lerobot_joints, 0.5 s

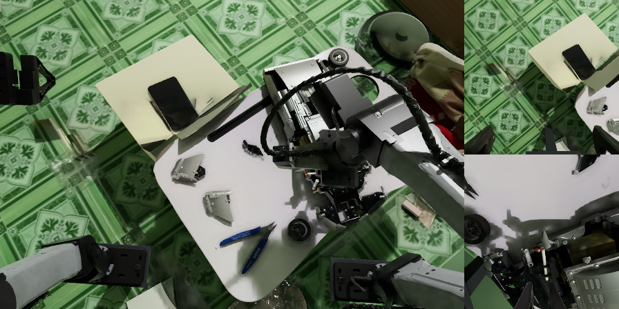R joints 31 85 62 -65 -6 -60, 209 -155 107, -3 10 -99, 100 1 -2, 16. L joints 14 77 98 -84 7 12, 274 345 310, 45 -1 -89, 0 -100 1, 93. Camera 52 0 746, 27 4 -96, 6 -100 -2
{"right_j1.pos": 30.7, "right_j2.pos": 85.1, "right_j3.pos": 62.2, "right_j4.pos": -65.4, "right_j5.pos": -5.7, "right_j6.pos": -59.7, "right_grip.pos": 17, "left_j1.pos": 13.9, "left_j2.pos": 77.4, "left_j3.pos": 98.0, "left_j4.pos": -84.4, "left_j5.pos": 7.0, "left_j6.pos": 12.1, "left_grip.pos": 100}

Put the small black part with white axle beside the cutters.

{"right_j1.pos": 31.2, "right_j2.pos": 83.6, "right_j3.pos": 60.6, "right_j4.pos": -62.0, "right_j5.pos": -1.2, "right_j6.pos": -11.2, "right_grip.pos": 27, "left_j1.pos": 13.9, "left_j2.pos": 77.4, "left_j3.pos": 98.0, "left_j4.pos": -84.4, "left_j5.pos": 7.0, "left_j6.pos": 12.1, "left_grip.pos": 100}
